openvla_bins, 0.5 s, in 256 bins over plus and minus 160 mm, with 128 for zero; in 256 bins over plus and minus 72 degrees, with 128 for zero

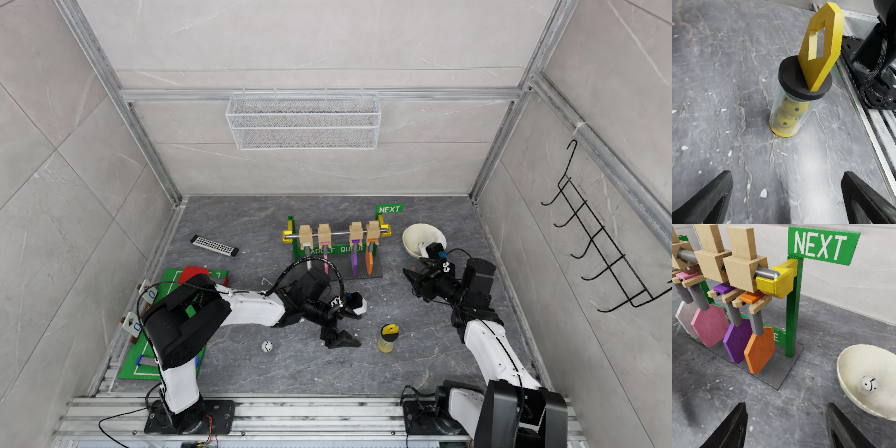R 211 115 843, -54 -37 76, 82 -45 36, 58. L 54 280 840, 84 47 28, -9 63 -77, 79. Camera 890, 0 -64 -77

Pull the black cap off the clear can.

128 128 128 128 128 128 159 131 128 129 134 137 127 216
